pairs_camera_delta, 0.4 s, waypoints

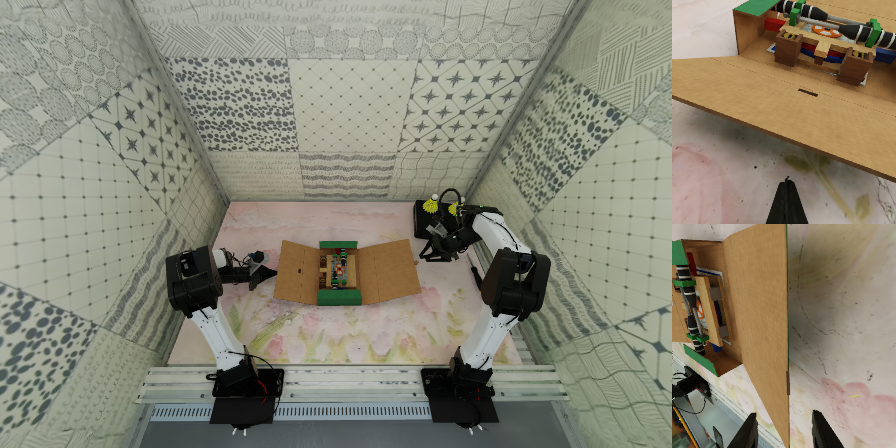R 314 117 848, -62 51 60, 79 39 48, 34. L -232 185 906, 87 6 48, 32 68 -66, 0. Camera 859, 0 -63 -77

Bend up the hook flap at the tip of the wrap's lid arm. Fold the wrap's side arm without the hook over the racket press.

R: position x=-17 y=+17 z=+22 rotation rx=+0.0 ry=-0.6 rz=+0.5 grip=+1 | L: position x=+10 y=-12 z=+3 rotation rx=+3.6 ry=-1.9 rz=+0.3
